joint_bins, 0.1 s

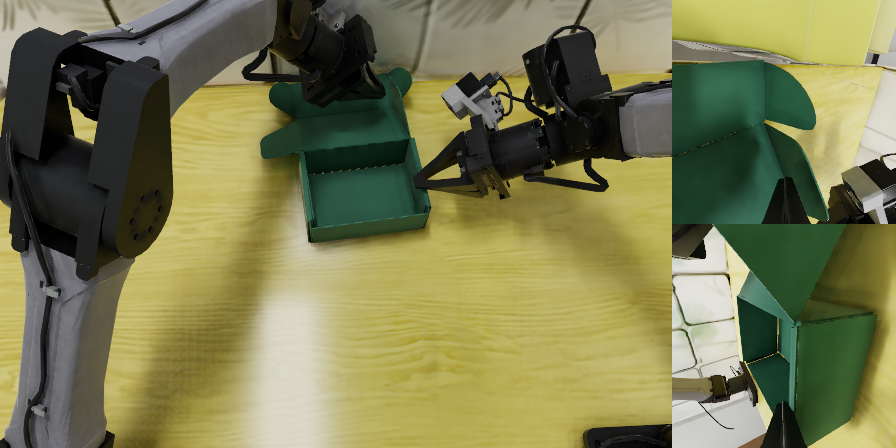R joints 17 108 58 -13 -57 27, 321 -64 70, 0 87 -49, 4 -49 -87, 0. L joints -26 135 113 -41 36 -40, 452 -17 78, 6 -68 -73, 7 -73 68, 0. Camera 5 65 635, 42 -3 -91, -5 -100 1

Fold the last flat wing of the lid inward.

128 128 128 128 128 128 0 133 121 119 131 132 133 0
